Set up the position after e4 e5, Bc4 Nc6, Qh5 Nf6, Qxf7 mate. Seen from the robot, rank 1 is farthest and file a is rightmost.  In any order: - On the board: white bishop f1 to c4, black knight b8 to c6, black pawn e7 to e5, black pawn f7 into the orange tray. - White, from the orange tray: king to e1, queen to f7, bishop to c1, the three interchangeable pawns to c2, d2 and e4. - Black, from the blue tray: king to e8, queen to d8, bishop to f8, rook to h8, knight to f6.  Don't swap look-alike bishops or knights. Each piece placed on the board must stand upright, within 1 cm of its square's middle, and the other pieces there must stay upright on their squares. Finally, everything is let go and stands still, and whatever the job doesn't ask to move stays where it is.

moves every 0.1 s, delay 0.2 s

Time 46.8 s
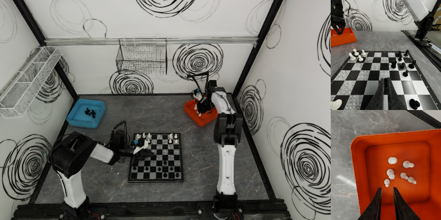C550 R554711424481593532586500550023 L483709348595531499500497400008

L501502505505500497500
L501502505506500497500
L501503504505500498500
L501503503505500498500
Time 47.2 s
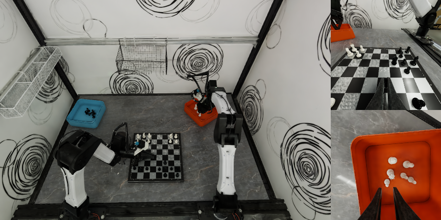C550 R554711424481593532586500550023 L483713348595531499500496400008

L501501503505500498500
L501499503505500498500
L501499503504500498500
L501499502503500499500
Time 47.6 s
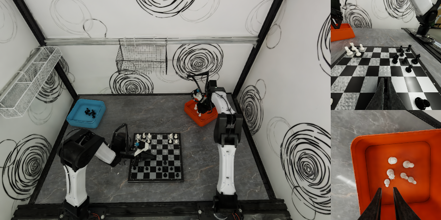C550 R554711424481593532586500550023 L483715349595530499500497400008

L500499502503499499500
L500499502503499499500
L500499502503499499500
L500499503
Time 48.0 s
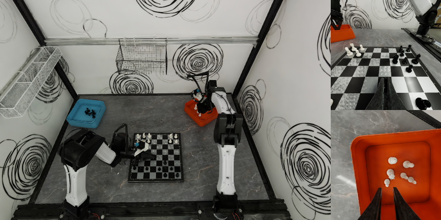C550 R554711424481593532586500550023 L483715349595530499499498400008

L500499503
L500499503
L500499503
L500499502
L500499502
